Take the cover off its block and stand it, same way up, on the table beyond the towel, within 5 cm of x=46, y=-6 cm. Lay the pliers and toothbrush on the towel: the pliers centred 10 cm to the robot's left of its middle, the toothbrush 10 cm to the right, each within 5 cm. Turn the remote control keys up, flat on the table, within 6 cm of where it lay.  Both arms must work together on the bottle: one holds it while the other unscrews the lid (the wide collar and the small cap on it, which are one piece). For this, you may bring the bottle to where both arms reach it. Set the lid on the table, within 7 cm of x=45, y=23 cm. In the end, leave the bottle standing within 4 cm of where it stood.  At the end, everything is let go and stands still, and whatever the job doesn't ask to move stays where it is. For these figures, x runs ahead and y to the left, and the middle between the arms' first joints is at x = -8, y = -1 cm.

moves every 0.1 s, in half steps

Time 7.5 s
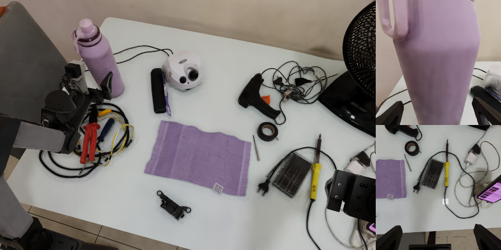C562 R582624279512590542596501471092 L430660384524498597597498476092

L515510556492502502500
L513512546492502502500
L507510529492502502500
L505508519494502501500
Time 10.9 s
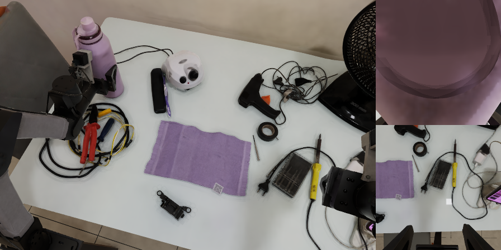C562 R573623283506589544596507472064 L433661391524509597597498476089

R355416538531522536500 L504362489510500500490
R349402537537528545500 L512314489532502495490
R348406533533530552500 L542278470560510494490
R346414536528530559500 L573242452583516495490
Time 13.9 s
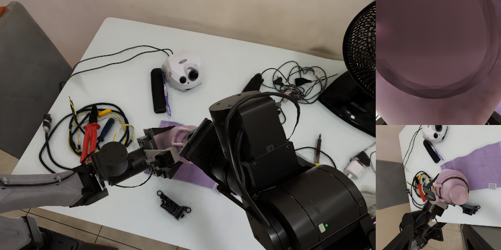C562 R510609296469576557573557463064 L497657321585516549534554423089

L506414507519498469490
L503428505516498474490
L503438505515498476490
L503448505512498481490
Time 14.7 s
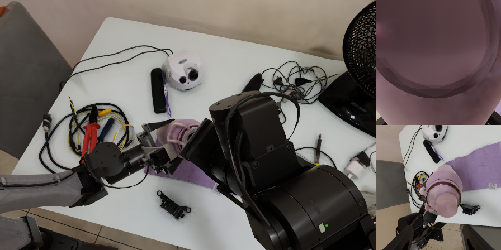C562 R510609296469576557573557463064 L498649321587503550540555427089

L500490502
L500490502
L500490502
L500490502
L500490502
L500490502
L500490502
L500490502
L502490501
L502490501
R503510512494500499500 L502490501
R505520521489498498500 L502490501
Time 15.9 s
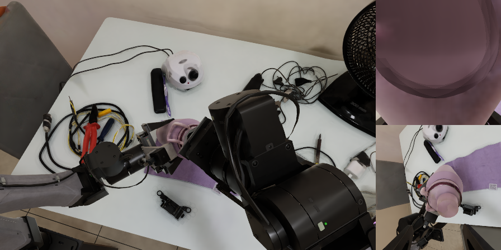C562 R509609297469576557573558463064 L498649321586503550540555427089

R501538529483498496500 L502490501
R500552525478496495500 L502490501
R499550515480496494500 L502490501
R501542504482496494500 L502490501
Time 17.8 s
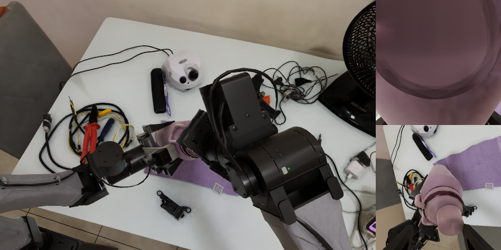C562 R509617302472583548575550457064 L498652321586509550538555425089

R500500500498500500460 L502464501507500486490
R500500500500500502460 L500462502509500486490
R493494504503500503460 L501464498509500488490
R490492509505500503475 L503466493510502489490
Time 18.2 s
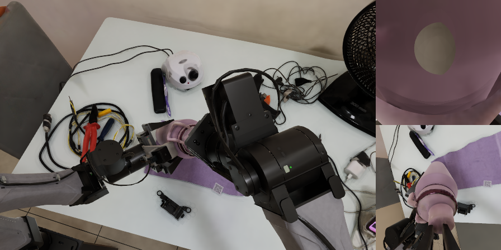C562 R510618301472584546575549456007 L498652322586509551539553425089

R496494507504500501487 L503464495511502487490
R496492509 L504464493511502487490
R496492509 L503464493511502487490
R496492507 L503464493511502487490
R496492507 L503464495511502487490
R496492507 L503464495511502487490
R496492509 L503464495511502487490
R496492507 L503464495511502487490
R496492507 L503464495511502487490
R498494509 L503464495511502487490
R498492509 L503464495509502488490
R498494509 L503464495509502488490
R498494509 L503464495509502488490
R498494509 L503464495509500488490
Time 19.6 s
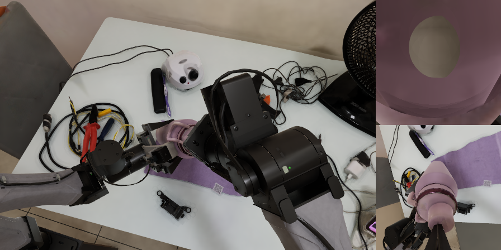C562 R509618301472584546575549456000 L498652322586509551539554425089

R498494509 L503464495509502488490
R498494509 L503464495509502488490
R500494508 L501464498509502488490
R499494506 L501464498509502486490
R500494508 L501464498509502486490
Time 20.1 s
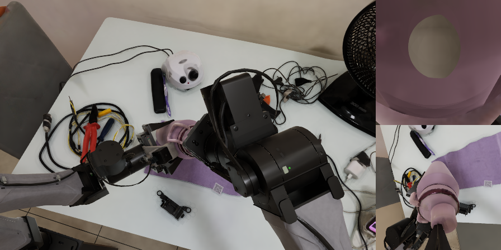C562 R509617302471584546575550457000 L498652322585509551539554426089

R499496506 L501464498509502486490
R501498506 L501464498509502486490
R501500504 L501464498509500486490
R501500504 L501464498509500486490
L500464500509500486490
L500464500509500486490
R507492496502502500540 L502464500509500486490
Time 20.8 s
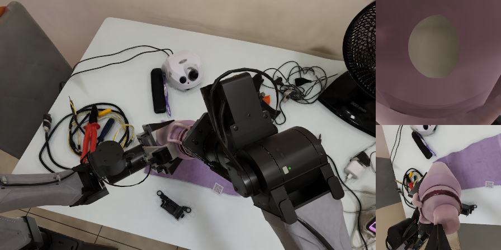C562 R508617302470583547575551458007 L498652322586509551539555426089

R514484489502500500540 L502464500509500486490
R520484481500502498540 L500462500507500484490
R531492474495502495525 L496460507506498482490
R532496472494502493517 L494460512506496482490
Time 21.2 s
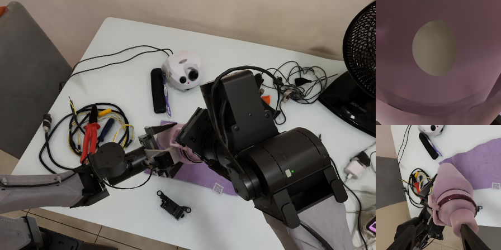C562 R507614303467580550574555460060 L499653320587510548535556425089

R532500470492502492505 L491460514506494482490
R532502470492502492500 L491460516506494482490
R532502470492502492500 L491460514506494482490
R532504470492502492500 L491460514506494482490
R532504470492502492500 L494460512506494482490
R532504470492502492500 L494462510506496482490
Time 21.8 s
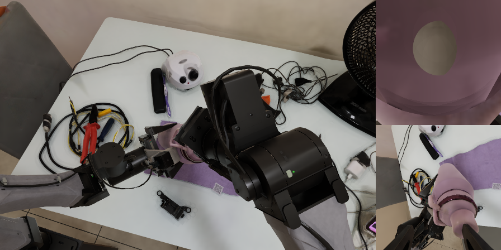C562 R507614303467580550574555460063 L499652320587509548535555425089

R530504470492502492500 L494460510507496484490
R528504469490502492500 L496462509509496484490
R522504470492502494500 L496464507509496486490
R516500474495502495500 L497468505507496488490
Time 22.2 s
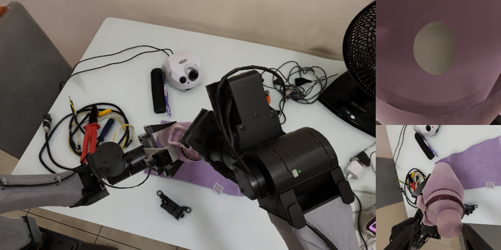C562 R510615301470583548575552458063 L499650320587506548538554425089

R510498481 L497472505508496490490
R506496488 L497482505505496495490
R501498496 L497490505503498497490
L497494503
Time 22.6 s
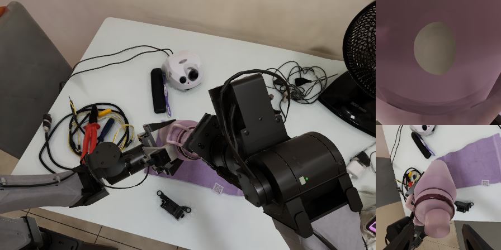C562 R511615299471584547575550457063 L499648320587503549539554426089

L499494502
L499494502
L499494502
L499494502
L499494502
L499494502
L500494500
L500494500
L500496500
R492506502501504498500 L500496500
R484514502503506493500 L500496500
R483522508503506493500 L500494500
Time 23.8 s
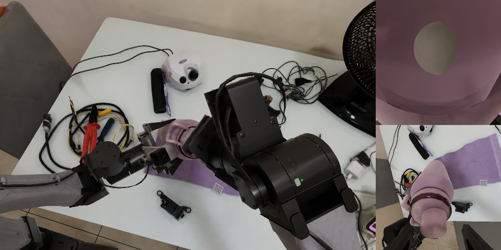C562 R511616299474584547576548456063 L499648320587503549540554426089

R481524515503504497500 L500496500
R490514519506504499500 L500494500
R491502516506502501500 L500494500
R490494511507500503500 L500496500
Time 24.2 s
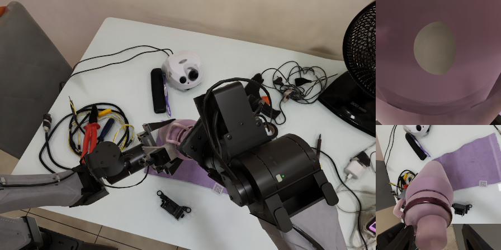C562 R510619300476585547576547454063 L499648320587503549540554426089

R491494506 L500494500
R491494506 L500496500
R493496504 L500494500
R493498504 L500494500
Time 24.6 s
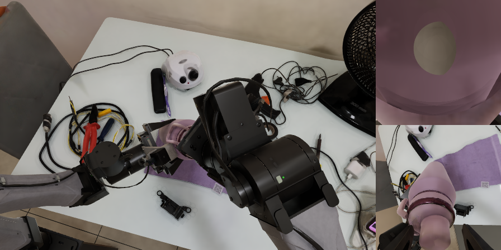C562 R509619300476584548576548455063 L499648320587503549540554426089

R495498503 L500494500
L500496500
L500494500
L500496500
L500494500
L500494500
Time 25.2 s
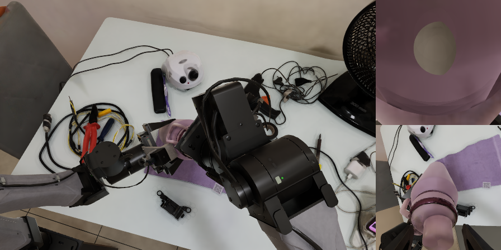C562 R509618301475584549575548456063 L499648320587503549540554426089

R500502500500500498460 L500496500
R500502500500500498460 L500496500
R500502500500500498460 L500494500
R500502500500500500466 L500496500
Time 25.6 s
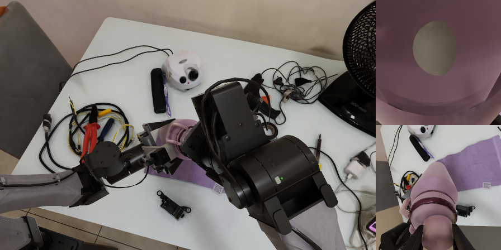C562 R509618301475583549576548456035 L499648321587503549540554426089

R500502500500500500466 L501496498
R500502500500500498466 L501496498
L501496498
L502496500
L502496500
L502496500
L502496500
L502496500
L502496500
L502494500
L502494500
L502494500
L502494500
L502494500
L502494500
R502502500503488493490 L500496500
R502500501505476486490 L500494500
R503500503515444466490 L502496500
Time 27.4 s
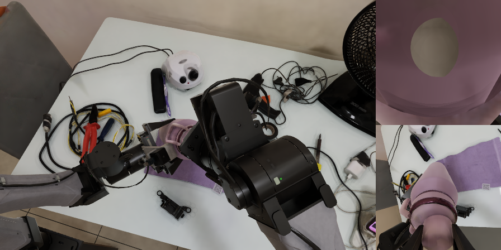C562 R509618301476583550579547460035 L499648321587502549540554426089

R503498503523416449490 L502496500
R503498505530392434490 L501496498
R503496505532378425490
R501496506535370420490
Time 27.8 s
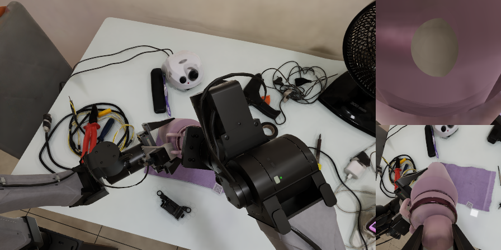C562 R509618302476583550597523508035 L499648321587502550541555427089

R501496506535368420490
R501496504535368420490
R499494504535368420490
R499494502535368420490
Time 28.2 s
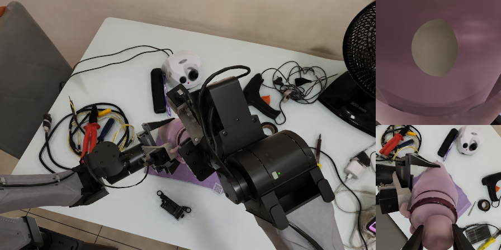C562 R508617302476584549574482565035 L498648321587502550541555427089

R498494500535368420490
R498496499532380427490
R500496498528390434490
R499498496520412446490
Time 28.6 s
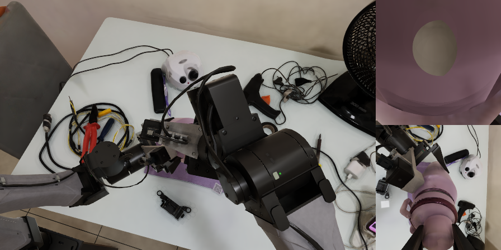C562 R508616303476584550518454587035 L498648321586503551541555427089

R499500496515432458490 L501496498
R507482484508456473490 L501494498
R514464472503474485490 L503496497
R516460472500486492490 L503494497
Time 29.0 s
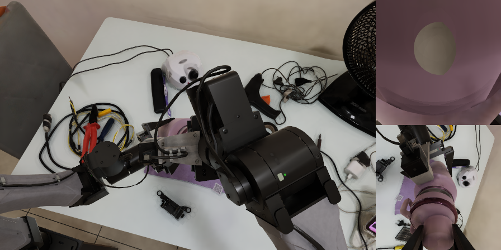C562 R508612301477584549492448585035 L498648321587502550541555427089

R515466476499494496490 L501496498
R509486484
R504502489494496499490
R501506494494496499490
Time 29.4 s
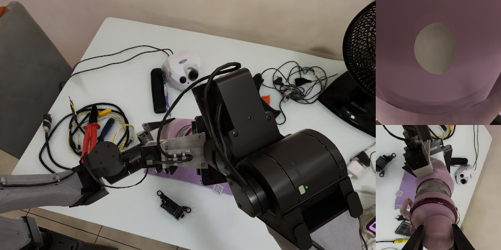C562 R510609299478584550490448585035 L499647321587501549540555427089

R497504497
R497502497
R497500497
R497498497
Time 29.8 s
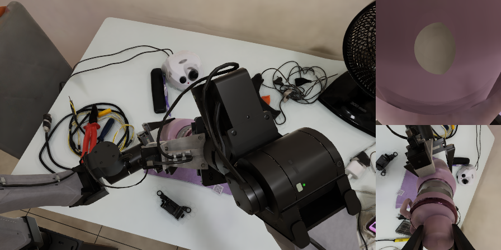C562 R510609298479585549489449585035 L499647321587501549540555427089

R498496499
R496498499
R496500499
R495502497
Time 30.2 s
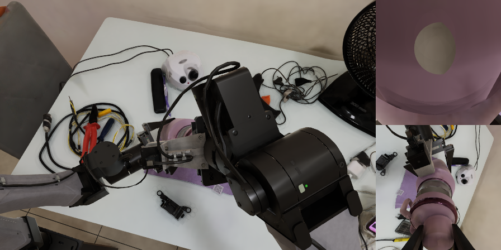C562 R510609298478585549489448585035 L499647321587501549540555427089

R495502497
R496502499
hold
hold
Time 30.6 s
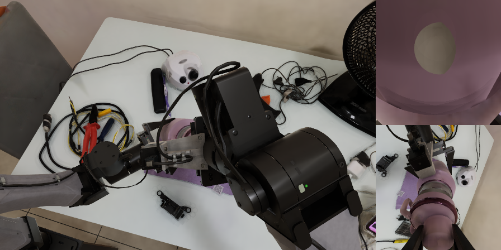C562 R509609298477585548489449585035 L499647321587501549540555427089

hold
hold
R503492493 L492500518500494498490
R506484488 L486500536500490498490
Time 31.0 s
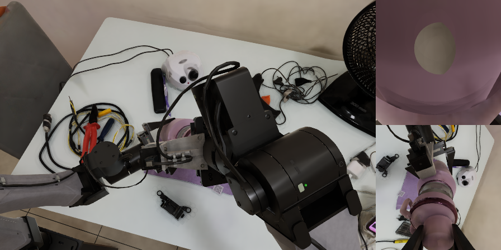C562 R509609298477585548488449585035 L499647321587501549541555427089

R488470466501502514490 L466488576500480490490
R473460445502506526490 L449476615500472482490
R442486436489512533490 L431468637498466474490
R416504431479518540490 L426462640495466468490
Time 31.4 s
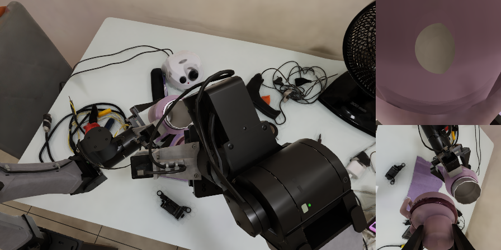C562 R504608291471585544493452587035 L489646338578497563555551435089

R398550460464530531490 L417458628491466463490
R389588491454540523490 L411456619490468459490
R387618524453546511490 L403466611484468459490
R387642543453546503490 L396476610480466459490
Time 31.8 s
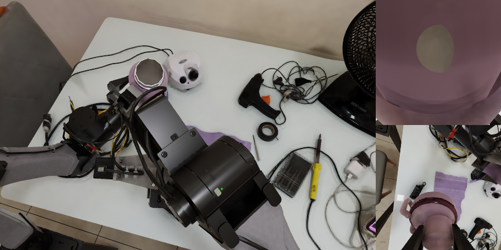C562 R488622288472592527509474596035 L473640356563488577575537445089

R392646548462544496490 L388490608474466461490
R397642544472540494490 L383500607471464462490
R402638537480536494490 L379516606467464465490
R404636537486534493490 L379534606462464468490
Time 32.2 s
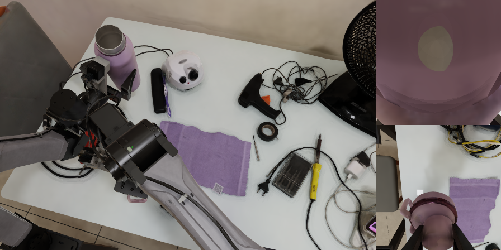C562 R473648293483598511523493597035 L453635372544484588589517459089

R415640532492530492490 L385562607457466475490
R423646530496526491490 L389584604452468480490
R448634516495518487490 L412592590459474485490
R472630504490514482490 L431592574466480487490
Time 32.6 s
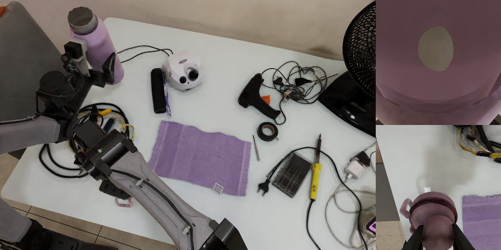C562 R462671295489599504532500595035 L436641386528492596596503473089

R494608499492510481490 L462600548473488492490
R504588499492508481490 L484604528479496497490
R504558501497506486490 L493594516485498497490
R502542501499504488490 L494576510491498498490
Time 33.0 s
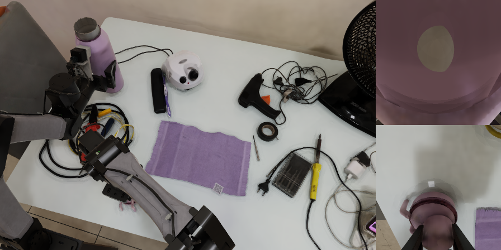C562 R461685295496600498534504594035 L434656390525503597597500475089

R501524504502502491490 L493550506
R501512504505502495490 L492534502
R499504504505502497490 L492524500
R501502504505502497490 L492522500
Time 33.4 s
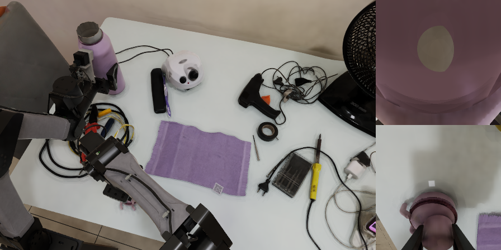C562 R461687295497600497534504594035 L434658391525502597597500475089

R502502501505502495490 L491526498
R505502503505502495490 L491528498495498497490
R502502501505502495490 L491532498493498497490
L491534498493498497490
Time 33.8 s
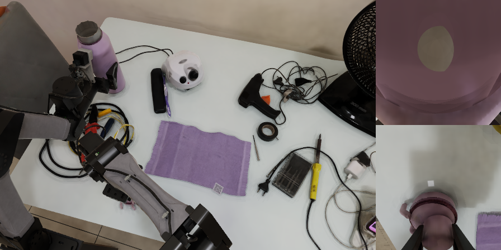C562 R461687295498600499535502594035 L434658391525500597597500475089

L491532498493498497490
L491524498494498499490
L492510500
L494504499
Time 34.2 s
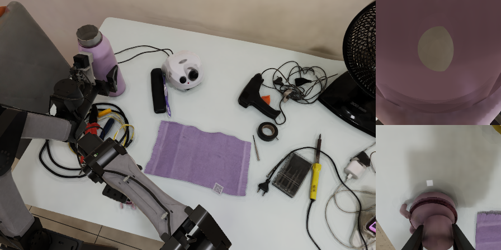C562 R461687295499600500535501594035 L433661390524502597597498476089

L496504499
L498504500
L500504500
L500504500
L500504500
L500504500
L500504500
hold
L500504500
L500504500
R502502500500500500522 L500504500498500500514
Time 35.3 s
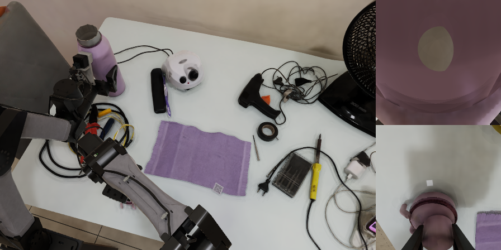C562 R461687295499600500535501594036 L433661390524502597597498476089

R502502500498500500522
R502502500498500500519
L500520500492500502500
L500534500486500503500
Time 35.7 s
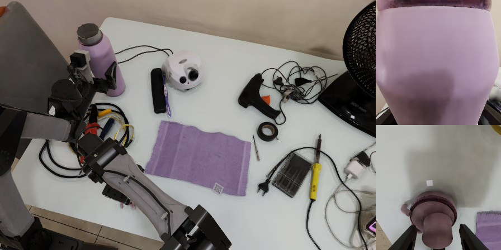C562 R461687296499600500535501594056 L433657391524495597597498476091

L500536500484500504500
L500536500484500504500
L500536500484500504500
L500534500486500503500
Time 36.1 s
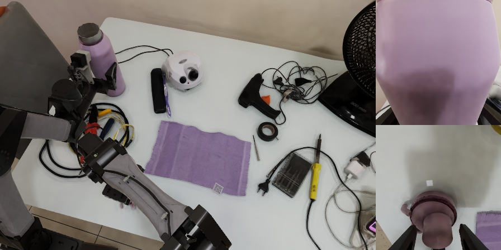C562 R461687296499600500535501594056 L433658391524498597597498476091

L500528500488500503500
L500520500492500502500
L500514500
L500506500
